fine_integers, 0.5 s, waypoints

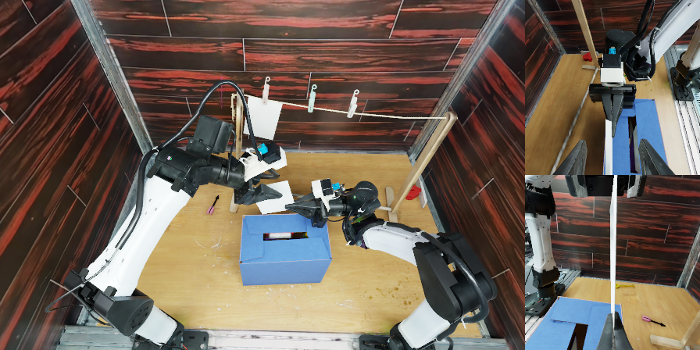R 291 -7 275, -8 99 8, 99 8 7, 1. L 273 35 389, 14 -85 -52, -99 -10 -10, 49. Camera -101 53 893, 63 2 -78, 3 -100 0
29102,-688,27548,-10556,-12321,-12401,106,27301,3486,38867,16740,-16005,10430,4938

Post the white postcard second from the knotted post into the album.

29102,-688,27548,-10556,-12321,-12401,0,28038,2244,37789,16937,-15760,10193,5058
